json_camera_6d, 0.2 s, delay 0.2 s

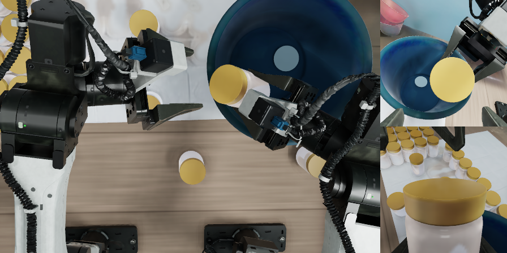R 87 -55 574, -75 -51 42, 43 -86 -27, 54. L -2 -66 526, 93 -9 35, 15 98 -15, 75. Camera 855, 3 18 -98
{"right": {"position": [0.087, -0.055, 0.574], "rotation": [-0.505, 0.022, -0.863, 0.432, -0.859, -0.275], "gripper": 0.054}, "left": {"position": [-0.002, -0.066, 0.526], "rotation": [0.332, -0.196, -0.923, 0.149, 0.977, -0.154], "gripper": 0.075}}

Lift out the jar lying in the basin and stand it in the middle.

{"right": {"position": [0.088, -0.056, 0.578], "rotation": [-0.508, 0.012, -0.861, 0.433, -0.860, -0.268], "gripper": 0.042}, "left": {"position": [0.005, -0.062, 0.518], "rotation": [0.300, -0.183, -0.936, 0.104, 0.982, -0.159], "gripper": 0.074}}
